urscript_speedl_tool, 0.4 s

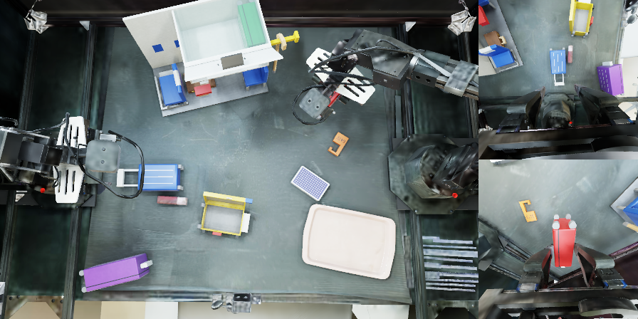R 211 759 295, 3 100 -1, -75 3 66, 40. L -277 662 99, 30 95 0, 0 0 -100, 62. Camera 867, -1 99 17, 100 1 0

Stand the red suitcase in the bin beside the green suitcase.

speedl(in_tool([0.228, 0.007, 0.011, 0.01, -0.02, 1.05]), a=5) # right
rq_move(143) # right
speedl(in_tool([0.000, 0.000, 0.000, 0.00, 0.00, 0.00]), a=5) # left
rq_move(2) # left
